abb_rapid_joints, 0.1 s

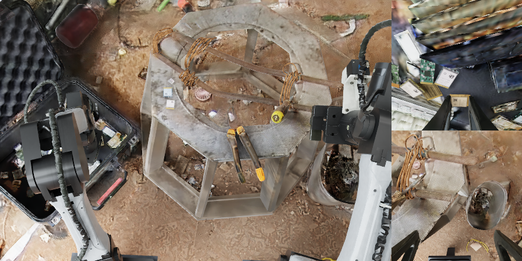R joints -14 77 99 -84 -7 -11, 276 -256 410, 48 0 -88, -2 -100 -1, 93. L joints 17 121 64 -33 -8 -66, 317 329 31, -4 13 -99, 99 -13 -6, 23. Camera -45 7 1096, 39 2 -92, 4 -100 0
T_ROB_R: MoveAbsJ [-13.7,77.3,99.3,-84.2,-6.7,-10.9], vmax, fine, tool0;
T_ROB_R: g_MoveTo 93.2;
T_ROB_L: MoveAbsJ [16.8,120.8,63.7,-33.0,-7.8,-65.6], vmax, fine, tool0;
T_ROB_L: g_MoveTo 22.9;

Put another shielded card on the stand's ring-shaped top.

T_ROB_L: MoveAbsJ [15.9,109.0,70.1,-50.4,-7.6,-65.1], vmax, fine, tool0;
T_ROB_L: g_MoveTo 19.6;
